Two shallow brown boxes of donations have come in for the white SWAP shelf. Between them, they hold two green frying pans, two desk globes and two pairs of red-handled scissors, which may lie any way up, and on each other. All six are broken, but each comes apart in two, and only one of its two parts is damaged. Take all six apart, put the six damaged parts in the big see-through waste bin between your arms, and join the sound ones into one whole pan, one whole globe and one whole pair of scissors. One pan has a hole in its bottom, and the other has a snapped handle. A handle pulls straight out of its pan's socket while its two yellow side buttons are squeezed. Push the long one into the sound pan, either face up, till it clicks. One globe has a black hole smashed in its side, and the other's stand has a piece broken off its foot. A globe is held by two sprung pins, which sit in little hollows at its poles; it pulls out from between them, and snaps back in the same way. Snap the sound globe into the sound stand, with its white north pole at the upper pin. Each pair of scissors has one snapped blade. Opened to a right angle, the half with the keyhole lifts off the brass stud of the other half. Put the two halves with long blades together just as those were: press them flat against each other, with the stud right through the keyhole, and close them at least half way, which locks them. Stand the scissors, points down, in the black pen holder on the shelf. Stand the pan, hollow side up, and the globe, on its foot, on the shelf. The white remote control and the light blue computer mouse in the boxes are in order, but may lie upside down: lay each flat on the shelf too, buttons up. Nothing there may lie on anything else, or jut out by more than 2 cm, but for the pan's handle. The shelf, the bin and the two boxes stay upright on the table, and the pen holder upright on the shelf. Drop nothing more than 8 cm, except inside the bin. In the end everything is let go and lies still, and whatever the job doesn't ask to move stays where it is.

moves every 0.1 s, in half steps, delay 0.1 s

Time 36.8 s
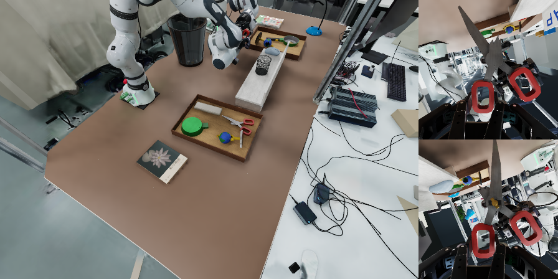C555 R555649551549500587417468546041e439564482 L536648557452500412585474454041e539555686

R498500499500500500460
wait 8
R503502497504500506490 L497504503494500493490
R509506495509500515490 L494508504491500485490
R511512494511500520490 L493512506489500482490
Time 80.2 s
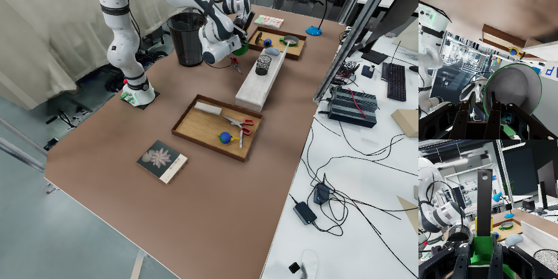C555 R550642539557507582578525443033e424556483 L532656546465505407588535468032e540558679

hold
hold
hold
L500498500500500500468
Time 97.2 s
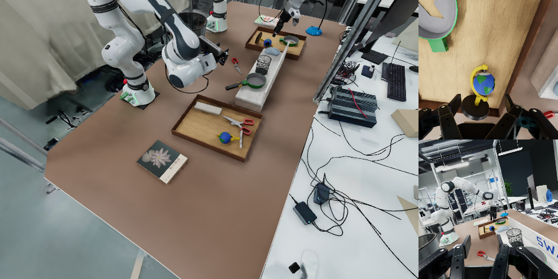C555 R518631481557506582578525443050e400550474 L624691631465593511472500404082e558567677

L497512501
L496514500
L496512500
L498508499
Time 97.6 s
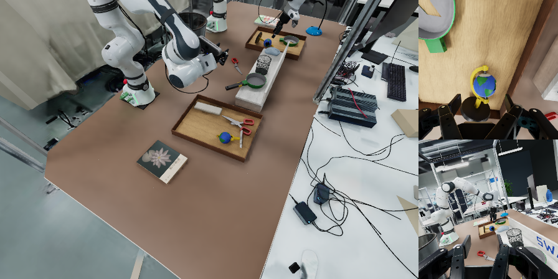C555 R518631481557506582578525443050e400550474 L623694632464593511471501404082e559567676

hold
hold
hold
hold
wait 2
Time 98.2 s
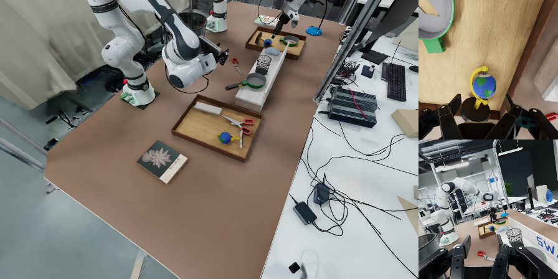C555 R518631481557506582578525443050e400550474 L623694632464593511471500404082e559568676

L492516503
L485534504499498497500
L480548506
L480544504499496497500
L488524501
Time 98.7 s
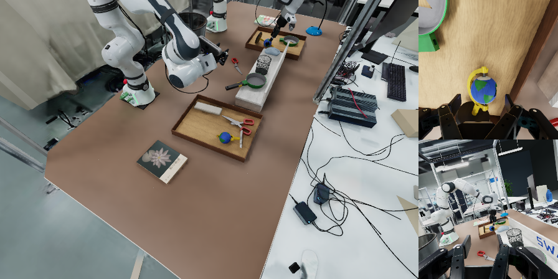C555 R518631481557506582578525443050e400550474 L620701633465593510472500404082e559568675

L492520503
L490522502
L490522502
L493520501
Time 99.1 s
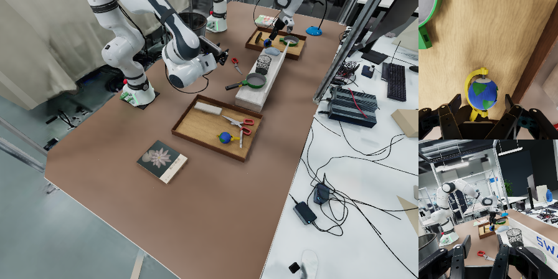C555 R518631481557506582578525443050e400550474 L618706633465593510473500404082e559569674

L495512502
L495514502
L496512500
L496512500
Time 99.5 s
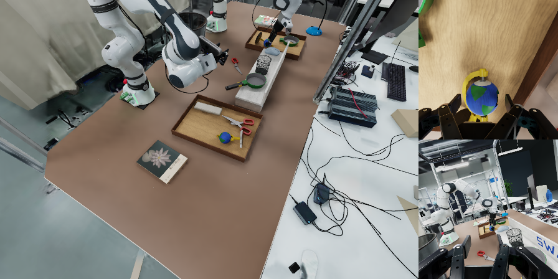C555 R518631481557506582578525443050e400550474 L617709634465593510473500404082e560570674

L495512502
L495514502
L497508501
hold
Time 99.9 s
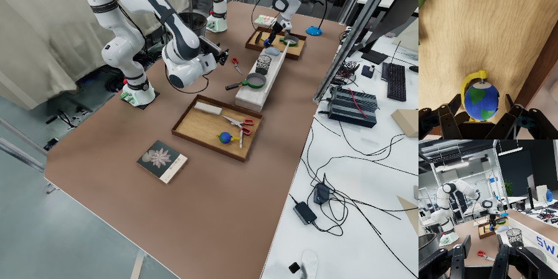C555 R518631481557506582578525443050e400550474 L616711634465593510473500404082e560570673

hold
hold
L500500500501500498460
L500500500501500498460
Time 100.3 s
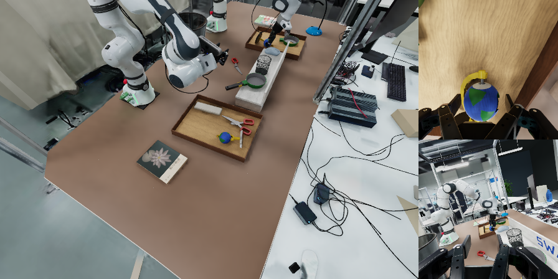C555 R518631481557506582578525443050e400550474 L616711634465593509473500404080e560570673

L497500501500500500460
L499498502500500500460
L499498502500500500460
L500498500500500500460
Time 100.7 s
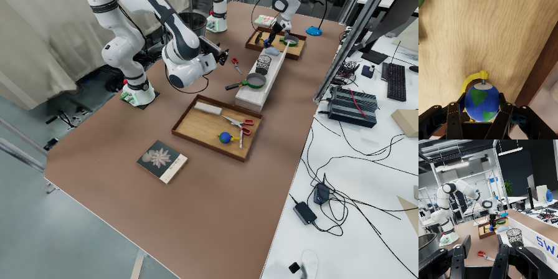C555 R518631481557506582578525443050e400550474 L616711634466593509473500404063e560570673

L500500500500500500460
hold
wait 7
R509504519488500503512 L499478497
R515506540477498507512 L497456497498502499490
